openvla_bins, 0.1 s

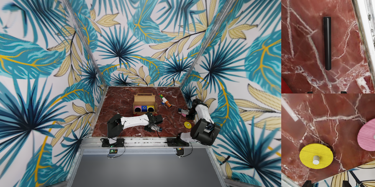R 485 247 806, 10 64 76, 49 -70 52, 34. L 77 325 753, 4 58 81, -35 77 -53, 30. Camera 890, 2 -63 -78

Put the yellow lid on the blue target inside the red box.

129 130 127 127 128 129 96 128 128 128 128 128 128 83
